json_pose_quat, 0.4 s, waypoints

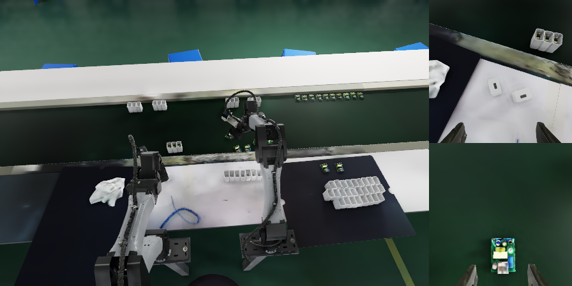R 552 -122 34, 37 46 -81, 79 -61 1, 48. L 269 232 178, 62 22 -75, 33 -94 -1, 66. Camera -157 8 984, 56 -3 -83, -7 -100 -1
{"right": {"position": [0.552, -0.122, 0.034], "rotation": [0.131, -0.852, -0.421, -0.281], "gripper": 0.048}, "left": {"position": [0.269, 0.232, 0.178], "rotation": [0.063, -0.923, -0.157, -0.346], "gripper": 0.066}}

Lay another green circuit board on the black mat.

{"right": {"position": [0.558, -0.122, 0.002], "rotation": [0.139, -0.853, -0.424, -0.270], "gripper": 0.049}, "left": {"gripper": 0.067}}
